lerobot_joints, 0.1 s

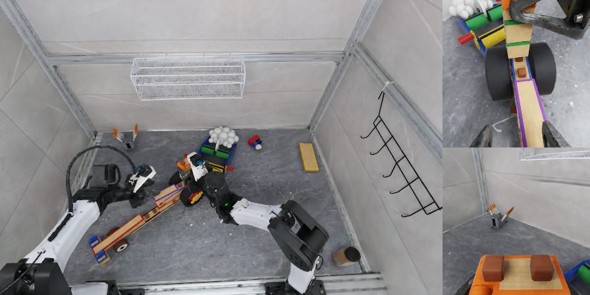R joints 45 105 57 43 7 2, 400 59 205, 79 60 -10, 61 -80 -2, 63. L joints -2 79 54 -29 43 43, 330 181 166, 42 -70 -59, -85 -52 1, 45. Camera -67 -30 912, 61 -4 -79, -5 -100 2
{"right_j1.pos": 44.7, "right_j2.pos": 104.9, "right_j3.pos": 57.4, "right_j4.pos": 42.6, "right_j5.pos": 6.9, "right_j6.pos": 1.7, "right_grip.pos": 70, "left_j1.pos": -1.8, "left_j2.pos": 78.7, "left_j3.pos": 53.7, "left_j4.pos": -29.1, "left_j5.pos": 43.0, "left_j6.pos": 42.5, "left_grip.pos": 50}

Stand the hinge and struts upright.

{"right_j1.pos": 44.5, "right_j2.pos": 105.8, "right_j3.pos": 55.6, "right_j4.pos": 43.9, "right_j5.pos": 6.5, "right_j6.pos": 1.7, "right_grip.pos": 25, "left_j1.pos": -1.8, "left_j2.pos": 78.7, "left_j3.pos": 53.7, "left_j4.pos": -29.1, "left_j5.pos": 43.0, "left_j6.pos": 42.5, "left_grip.pos": 51}
